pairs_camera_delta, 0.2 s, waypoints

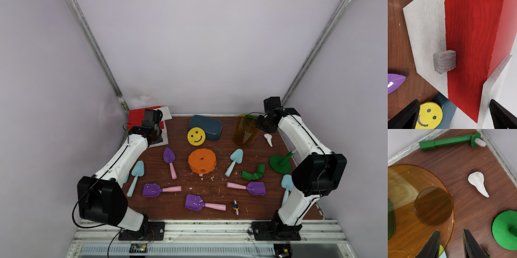R 396 -9 797, 22 21 95, 86 43 -29, 27. L -214 0 764, -19 -9 98, -17 -98 -12, 93. Camera 800, -1 -64 -77

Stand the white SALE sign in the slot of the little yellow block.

R: position x=+0 y=+0 z=+0 grip=-1 | L: position x=+0 y=-6 z=-6 rotation rx=+0.0 ry=+0.1 rz=-0.4
